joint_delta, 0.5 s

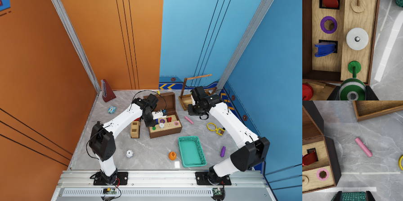R joints 20 88 89 -66 8 18, 340 -207 213, 42 -1 -91, -1 -100 0, 30. L joints -38 101 92 -66 9 36, 291 53 155, 10 -27 -96, -96 -27 -2, 33. Camera -127 59 879, 65 1 -76, 0 -100 -1

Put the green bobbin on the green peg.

R500500500500500500499 L496509506507514502467
